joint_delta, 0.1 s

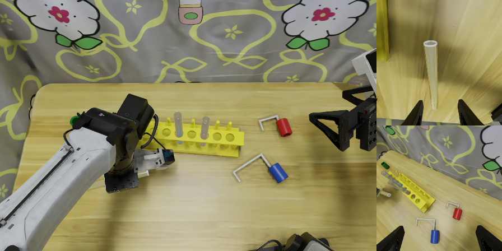R joints -44 73 76 -78 -49 -60, 257 -302 271, 64 43 -64, 43 -89 -16, 95. L joints -29 95 66 -67 -8 55, 238 123 79, -2 18 -98, -100 -9 1, 47. Camera 76 -9 712, 39 -6 -92, -15 -99 0

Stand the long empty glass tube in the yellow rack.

R500500500500500500501 L504529519494469505501
